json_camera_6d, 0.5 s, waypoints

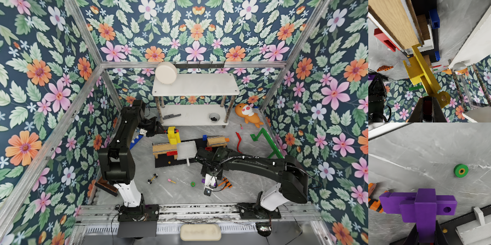R 133 288 809, -7 58 81, -95 -28 13, 16. L -118 51 842, 65 35 67, 0 -88 47, 13. Camera 908, 0 -63 -78
{"right": {"position": [0.133, 0.288, 0.809], "rotation": [-0.303, 0.761, -0.573, -0.950, -0.284, 0.126], "gripper": 0.016}, "left": {"position": [-0.118, 0.051, 0.842], "rotation": [-0.758, 0.304, 0.577, 0.001, -0.885, 0.467], "gripper": 0.013}}

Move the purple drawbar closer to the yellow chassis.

{"right": {"position": [0.136, 0.292, 0.811], "rotation": [-0.296, 0.761, -0.577, -0.954, -0.271, 0.133], "gripper": 0.000}, "left": {"position": [-0.117, 0.051, 0.842], "rotation": [-0.758, 0.303, 0.578, 0.003, -0.884, 0.467], "gripper": 0.000}}
